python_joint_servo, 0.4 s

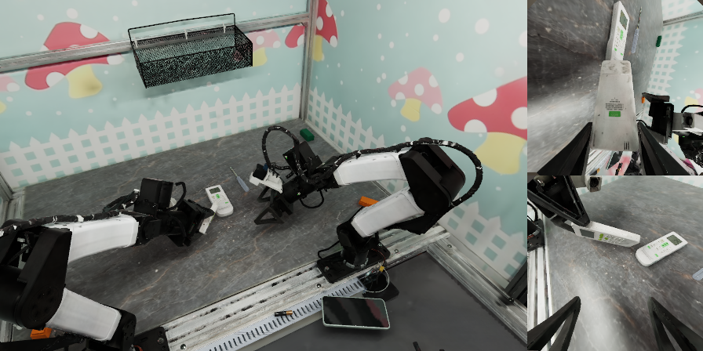R joints 22 56 23 -12 -34 -22, 203 -120 95, 32 73 -60, 87 -47 -11, 88. L joints -42 71 32 -1 21 -69, 214 39 103, 31 -73 -61, 17 -59 79, 54. Camera -416 156 759, 71 -33 -63, -43 -90 -1
right.servo_j([0.382, 0.979, 0.396, -0.213, -0.597, -0.377])
right.gripper.move(0.088)
left.servo_j([-0.725, 1.231, 0.555, -0.025, 0.366, -1.212])
left.gripper.move(0.054)

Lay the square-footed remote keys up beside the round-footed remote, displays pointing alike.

right.servo_j([0.388, 1.215, 0.241, 0.556, -0.673, -0.794])
right.gripper.move(0.089)
left.servo_j([-0.488, 1.344, 0.587, 0.261, 0.890, -1.558])
left.gripper.move(0.014)
